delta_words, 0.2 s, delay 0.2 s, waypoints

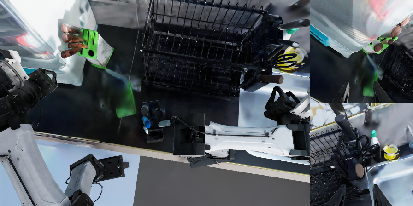R 385 555 194, 19 32 93, 92 28 -29, 43. L -317 554 238, -1 73 68, 84 -37 40, 40. Camera 837, 1 96 28, 100 -1 0

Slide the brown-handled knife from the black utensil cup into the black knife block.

R left 2 up 3 away 1 tipaway 1 ccw 1 tipleft 1 open 1 L right 0 tipaway 0 open 1
